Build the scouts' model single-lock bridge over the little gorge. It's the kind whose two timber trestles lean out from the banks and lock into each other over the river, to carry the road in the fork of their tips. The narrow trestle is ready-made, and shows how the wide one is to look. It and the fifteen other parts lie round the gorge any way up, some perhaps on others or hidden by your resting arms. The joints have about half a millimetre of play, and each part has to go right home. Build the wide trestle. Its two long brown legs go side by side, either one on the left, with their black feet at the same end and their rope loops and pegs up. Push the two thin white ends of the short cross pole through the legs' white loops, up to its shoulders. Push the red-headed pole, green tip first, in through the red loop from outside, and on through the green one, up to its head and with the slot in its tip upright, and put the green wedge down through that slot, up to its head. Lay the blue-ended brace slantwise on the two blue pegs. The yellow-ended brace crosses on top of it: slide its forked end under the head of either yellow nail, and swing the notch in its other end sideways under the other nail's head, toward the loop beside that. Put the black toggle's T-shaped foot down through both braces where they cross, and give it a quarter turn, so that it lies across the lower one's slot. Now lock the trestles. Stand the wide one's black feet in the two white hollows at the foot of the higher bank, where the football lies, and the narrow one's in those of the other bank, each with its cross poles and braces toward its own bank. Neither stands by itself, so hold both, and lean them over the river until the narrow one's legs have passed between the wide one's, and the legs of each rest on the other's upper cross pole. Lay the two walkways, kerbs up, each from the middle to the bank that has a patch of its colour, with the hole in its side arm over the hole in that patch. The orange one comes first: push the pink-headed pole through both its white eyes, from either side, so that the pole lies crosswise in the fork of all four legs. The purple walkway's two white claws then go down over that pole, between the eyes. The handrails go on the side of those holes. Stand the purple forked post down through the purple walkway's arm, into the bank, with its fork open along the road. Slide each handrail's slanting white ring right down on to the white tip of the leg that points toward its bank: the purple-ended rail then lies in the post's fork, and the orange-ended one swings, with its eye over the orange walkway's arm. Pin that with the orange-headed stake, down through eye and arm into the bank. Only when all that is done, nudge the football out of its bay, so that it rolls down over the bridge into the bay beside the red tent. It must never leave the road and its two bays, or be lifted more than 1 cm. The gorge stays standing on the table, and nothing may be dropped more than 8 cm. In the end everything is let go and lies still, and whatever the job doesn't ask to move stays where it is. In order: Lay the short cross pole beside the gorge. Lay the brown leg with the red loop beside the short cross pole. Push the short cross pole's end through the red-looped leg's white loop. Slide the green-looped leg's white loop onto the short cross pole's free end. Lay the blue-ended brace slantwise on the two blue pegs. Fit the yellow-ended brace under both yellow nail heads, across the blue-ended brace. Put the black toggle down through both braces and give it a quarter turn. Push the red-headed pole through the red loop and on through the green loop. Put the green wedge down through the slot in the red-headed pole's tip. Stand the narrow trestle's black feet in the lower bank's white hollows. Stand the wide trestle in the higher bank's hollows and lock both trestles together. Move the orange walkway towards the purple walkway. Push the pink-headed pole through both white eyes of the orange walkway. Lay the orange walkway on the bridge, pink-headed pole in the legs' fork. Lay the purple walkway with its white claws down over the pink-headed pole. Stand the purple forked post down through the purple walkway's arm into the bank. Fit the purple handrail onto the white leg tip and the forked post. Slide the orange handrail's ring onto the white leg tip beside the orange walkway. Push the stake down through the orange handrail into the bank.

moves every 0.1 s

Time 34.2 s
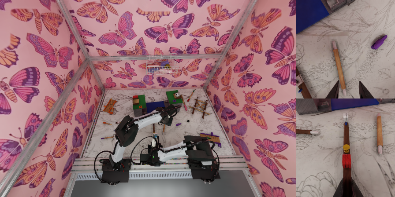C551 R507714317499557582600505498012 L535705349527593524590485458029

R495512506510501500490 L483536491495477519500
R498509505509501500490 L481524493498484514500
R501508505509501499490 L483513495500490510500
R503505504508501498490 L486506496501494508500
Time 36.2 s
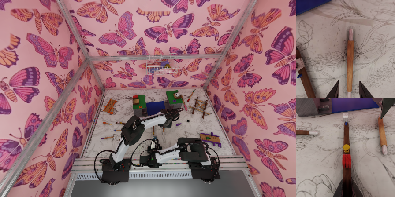C551 R506718318500549587600505498012 L530713347508596525597499474029

L502499500
L502499500
L502499500
L502499500
L500507500499500500500
L499515499
L498520502
L498522504499499500500
L500517507
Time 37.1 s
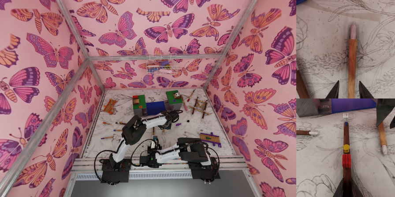C551 R506718318500549587600505497012 L530718346507597524597500474029

L502510507
L502507506
L501507506
L500510506
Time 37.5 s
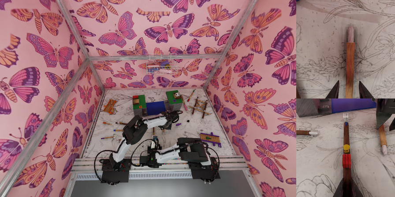C551 R506718318500549587600505497012 L531721347508597525597499475029

L499511506
L501509506500499499500
L503507505501500498500
L503504504
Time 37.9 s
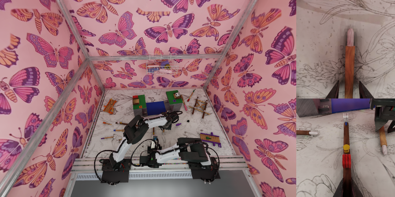C551 R506718318500549587600505497012 L531723348508596525597499475029

L502502503
L501501503
L500502502
L499502502
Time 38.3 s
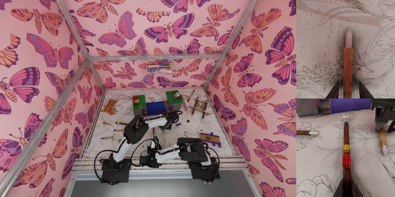C551 R506718318500549587600505497012 L532723348509596526597498475029

L499502502
L499502502
L499501501
L499501501
L499501501
L499502501
L499501501
L499501501
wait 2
